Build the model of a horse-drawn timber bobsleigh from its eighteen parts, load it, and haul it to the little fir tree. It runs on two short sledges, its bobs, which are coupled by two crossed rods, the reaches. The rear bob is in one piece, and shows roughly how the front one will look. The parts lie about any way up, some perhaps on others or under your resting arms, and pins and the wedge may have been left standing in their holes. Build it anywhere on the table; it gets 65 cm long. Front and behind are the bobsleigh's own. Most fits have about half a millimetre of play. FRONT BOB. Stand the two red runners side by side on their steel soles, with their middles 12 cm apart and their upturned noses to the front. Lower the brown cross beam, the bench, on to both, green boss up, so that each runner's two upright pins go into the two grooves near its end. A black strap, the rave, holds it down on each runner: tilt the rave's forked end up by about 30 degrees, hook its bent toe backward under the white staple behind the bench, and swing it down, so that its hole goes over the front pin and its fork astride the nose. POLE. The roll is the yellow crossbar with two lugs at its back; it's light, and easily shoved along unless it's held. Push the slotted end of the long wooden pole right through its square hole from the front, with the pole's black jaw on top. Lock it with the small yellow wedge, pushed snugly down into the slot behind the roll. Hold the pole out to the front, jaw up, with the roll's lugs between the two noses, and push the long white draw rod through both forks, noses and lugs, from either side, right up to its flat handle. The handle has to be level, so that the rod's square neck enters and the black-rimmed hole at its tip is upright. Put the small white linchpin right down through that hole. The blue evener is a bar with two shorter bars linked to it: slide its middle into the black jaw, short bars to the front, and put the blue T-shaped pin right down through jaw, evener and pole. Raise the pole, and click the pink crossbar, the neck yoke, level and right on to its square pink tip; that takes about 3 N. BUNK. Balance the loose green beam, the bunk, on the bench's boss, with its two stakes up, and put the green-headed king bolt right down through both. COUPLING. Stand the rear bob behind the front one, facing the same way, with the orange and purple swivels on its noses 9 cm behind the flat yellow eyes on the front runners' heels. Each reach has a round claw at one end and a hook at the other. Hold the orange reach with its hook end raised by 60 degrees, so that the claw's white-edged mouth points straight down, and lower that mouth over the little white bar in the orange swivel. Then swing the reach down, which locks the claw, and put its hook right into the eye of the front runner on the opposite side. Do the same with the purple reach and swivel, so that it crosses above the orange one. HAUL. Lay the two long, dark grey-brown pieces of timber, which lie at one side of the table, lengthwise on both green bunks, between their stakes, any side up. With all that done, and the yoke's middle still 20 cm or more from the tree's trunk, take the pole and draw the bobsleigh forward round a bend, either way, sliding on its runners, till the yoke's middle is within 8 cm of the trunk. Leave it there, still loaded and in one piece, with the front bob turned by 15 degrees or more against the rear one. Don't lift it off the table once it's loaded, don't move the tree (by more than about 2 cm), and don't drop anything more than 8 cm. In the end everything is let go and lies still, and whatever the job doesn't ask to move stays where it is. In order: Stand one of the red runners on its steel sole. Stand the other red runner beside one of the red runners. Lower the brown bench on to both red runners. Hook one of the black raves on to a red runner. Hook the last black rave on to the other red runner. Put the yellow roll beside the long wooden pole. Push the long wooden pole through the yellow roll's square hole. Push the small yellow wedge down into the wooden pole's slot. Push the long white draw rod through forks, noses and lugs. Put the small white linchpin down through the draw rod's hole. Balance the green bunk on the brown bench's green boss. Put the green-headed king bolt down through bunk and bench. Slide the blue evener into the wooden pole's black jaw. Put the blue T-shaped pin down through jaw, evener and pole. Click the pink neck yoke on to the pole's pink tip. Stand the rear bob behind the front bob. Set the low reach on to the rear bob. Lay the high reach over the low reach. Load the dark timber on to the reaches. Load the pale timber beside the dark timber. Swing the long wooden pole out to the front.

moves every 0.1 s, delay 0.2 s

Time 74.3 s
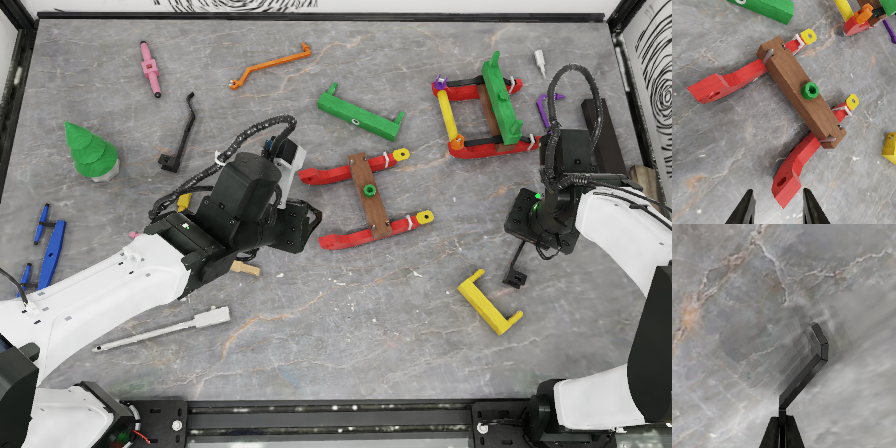C569 R580707331507598520589503455004 L495686330557569543581457461029

R442453546527529528497 L529444513498524482507
R437448547529530534497 L525451511500521483500
R434441544528528538497 L523476502499516489500
R432437540526526540497 L524497495498512495500
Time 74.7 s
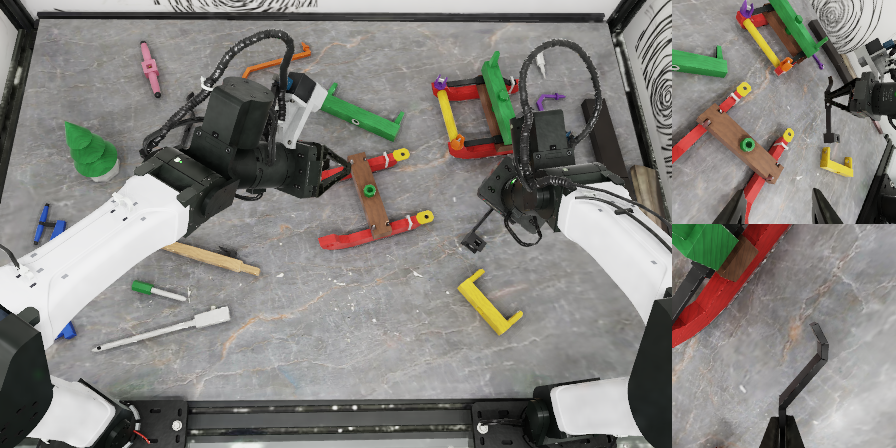C569 R565697341498592539576526440004 L504667340577556532563443448041

R439438533522521539497 L519506492498509498500
R445440527519517536497 L514503494499506499500
R458448519516512530497 L509496497501505498500
R466454515513509525497 L507493498502504498500
